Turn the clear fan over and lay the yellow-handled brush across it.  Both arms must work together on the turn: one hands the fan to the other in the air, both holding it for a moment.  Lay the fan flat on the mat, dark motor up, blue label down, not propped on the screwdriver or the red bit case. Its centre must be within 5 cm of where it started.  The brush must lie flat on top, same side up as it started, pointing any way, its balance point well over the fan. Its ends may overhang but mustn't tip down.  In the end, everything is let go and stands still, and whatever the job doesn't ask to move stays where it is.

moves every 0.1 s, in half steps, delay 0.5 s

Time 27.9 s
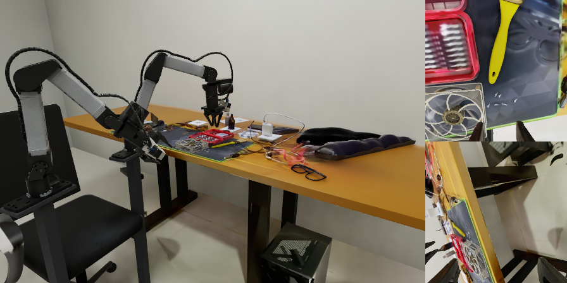C518 R456599509568565534442576470075 L506594589508600502568496427031

L489510495498506508500
L497510497499504504500
L501510498
L501510498
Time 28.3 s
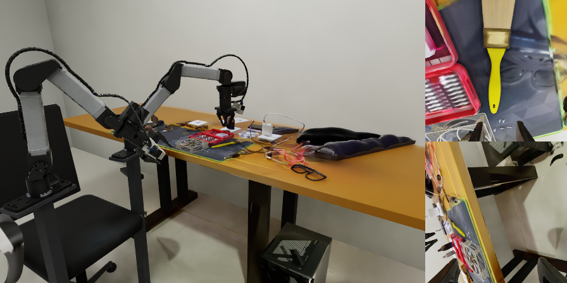C518 R456599509568565534442576470075 L517596597504600501556499417031

L501510498
L501508498
L501508498
L501506498
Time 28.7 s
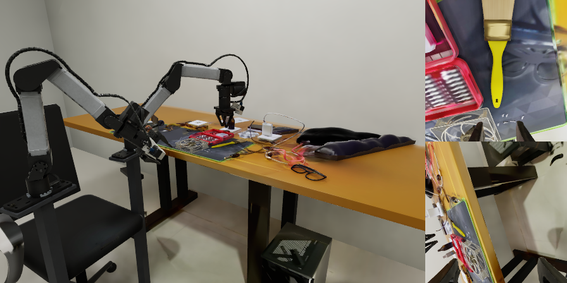C518 R456599509568565534442576470075 L516596596501600500553500415031

L500504500
hold
hold
hold
